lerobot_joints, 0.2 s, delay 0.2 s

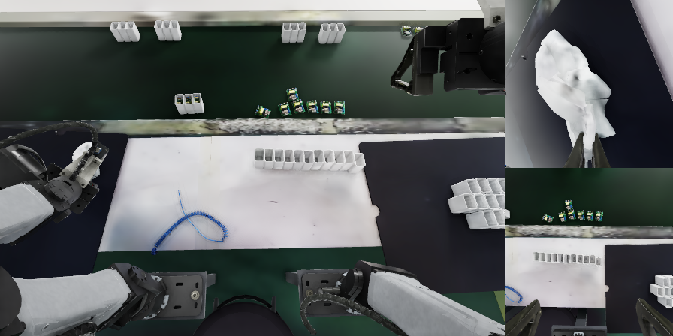R joints -12 77 98 -85 -7 -11, 271 -237 354, 46 3 -89, 2 -100 -2, 93. L joints 42 89 26 8 3 75, 243 411 48, 46 36 -81, -41 -72 -56, 8. Camera 50 4 602, 37 -1 -93, -2 -100 1
{"right_j1.pos": -12.0, "right_j2.pos": 76.7, "right_j3.pos": 97.7, "right_j4.pos": -84.7, "right_j5.pos": -7.0, "right_j6.pos": -11.3, "right_grip.pos": 100, "left_j1.pos": 42.0, "left_j2.pos": 88.6, "left_j3.pos": 26.2, "left_j4.pos": 8.2, "left_j5.pos": 2.6, "left_j6.pos": 75.0, "left_grip.pos": 9}

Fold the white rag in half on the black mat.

{"right_j1.pos": -12.0, "right_j2.pos": 76.7, "right_j3.pos": 97.7, "right_j4.pos": -84.7, "right_j5.pos": -7.0, "right_j6.pos": -11.3, "right_grip.pos": 100, "left_j1.pos": 39.7, "left_j2.pos": 88.4, "left_j3.pos": 19.2, "left_j4.pos": 24.9, "left_j5.pos": -2.5, "left_j6.pos": 73.7, "left_grip.pos": 0}
